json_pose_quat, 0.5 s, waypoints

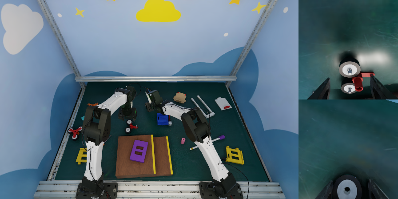R 540 41 14, 63 31 -71, 44 -90 1, 58. L 392 178 48, -1 0 -100, -7 -100 0, 62. Camera -126 36 892, 63 1 -78, 0 -100 -1
{"right": {"position": [0.540, 0.041, 0.014], "rotation": [0.084, -0.900, -0.211, -0.372], "gripper": 0.058}, "left": {"position": [0.392, 0.178, 0.048], "rotation": [0.000, -0.999, 0.034, 0.006], "gripper": 0.062}}

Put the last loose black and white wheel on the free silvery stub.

{"right": {"position": [0.539, 0.042, 0.013], "rotation": [0.085, -0.902, -0.211, -0.368], "gripper": 0.045}}
